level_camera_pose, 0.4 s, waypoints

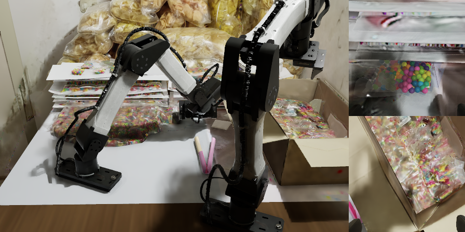R 319 324 847, 21 88 43, 91 -2 -41, 94. L 86 608 1159, -5 57 82, 100 0 6, 93. Camera 642, 0 48 88, 100 0 0
R580581462521588543591498459094 L521652540495557582600500506093

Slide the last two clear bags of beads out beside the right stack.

L522656541495559581600501506094
